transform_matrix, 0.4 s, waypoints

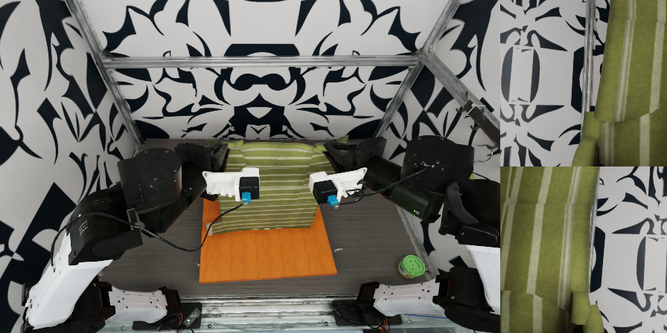R 208 -100 531, 80 55 -25, 24 11 97, 11. L 206 110 536, 86 -48 -18, -23 -4 -97, 11. Camera -125 68 897, 62 -2 -78, -2 -100 1
right matrix: -0.553 0.236 0.799 0.208 0.832 0.106 0.545 -0.100 0.044 0.966 -0.254 0.531; gripper: 0.011
left matrix: -0.457 -0.228 0.860 0.206 -0.877 -0.044 -0.478 0.110 0.147 -0.973 -0.180 0.536; gripper: 0.011

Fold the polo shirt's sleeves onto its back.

right matrix: -0.503 0.088 0.860 0.190 0.861 -0.035 0.507 -0.107 0.075 0.995 -0.058 0.560; gripper: 0.000
left matrix: -0.418 -0.087 0.904 0.189 -0.908 0.066 -0.414 0.114 -0.024 -0.994 -0.106 0.572; gripper: 0.000
